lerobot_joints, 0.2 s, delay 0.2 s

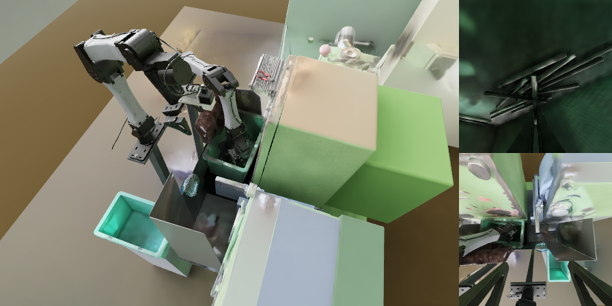R joints -14 77 99 -84 -5 -13, 276 -261 605, 47 -1 -88, -1 -100 1, 92. L joints -35 164 92 -30 5 5, 283 0 39, -22 6 -97, -63 -77 9, 6. Camera 534 -695 1200, -17 50 -85, 95 31 -1
{"right_j1.pos": -14.1, "right_j2.pos": 76.7, "right_j3.pos": 98.6, "right_j4.pos": -83.8, "right_j5.pos": -5.1, "right_j6.pos": -12.8, "right_grip.pos": 100, "left_j1.pos": -34.6, "left_j2.pos": 164.0, "left_j3.pos": 92.3, "left_j4.pos": -30.5, "left_j5.pos": 4.6, "left_j6.pos": 5.0, "left_grip.pos": 6}

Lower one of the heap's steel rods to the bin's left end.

{"right_j1.pos": -14.1, "right_j2.pos": 76.7, "right_j3.pos": 98.6, "right_j4.pos": -83.8, "right_j5.pos": -5.1, "right_j6.pos": -12.8, "right_grip.pos": 100, "left_j1.pos": -34.5, "left_j2.pos": 161.8, "left_j3.pos": 92.6, "left_j4.pos": -32.4, "left_j5.pos": 4.3, "left_j6.pos": 5.0, "left_grip.pos": 0}
